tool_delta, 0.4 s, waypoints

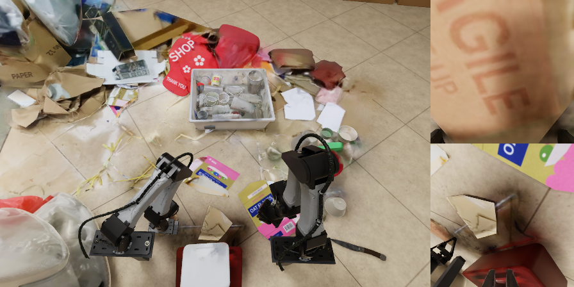R 194 1028 278, -41 91 7, 69 35 -63, 11. L -234 1203 262, 0 100 1, 100 0 -4, 93. Camera 1217, 0 85 53, 100 0 0

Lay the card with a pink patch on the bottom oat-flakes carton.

R500500500500500500499 L498499502501499500474
